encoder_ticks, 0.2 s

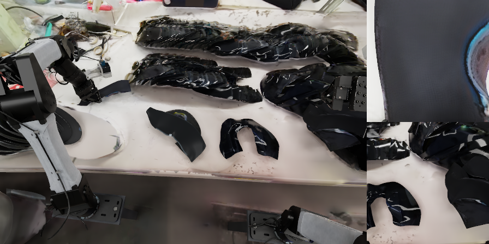R joints -12 76 98 -83 -7 -10, 276 -337 315, 51 1 -86, 1 -100 -1, 95. L joints 20 128 99 -65 15 72, 398 393 20, 1 -27 -96, -79 -59 16, 67. Camera -22 13 703, 45 3 -89, 11 -99 2
1914,2909,3167,1104,1974,1929,95,2270,3508,3172,1307,2223,2867,67

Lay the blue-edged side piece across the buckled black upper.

1914,2909,3167,1104,1974,1929,95,2280,3456,3156,1262,2219,2878,62
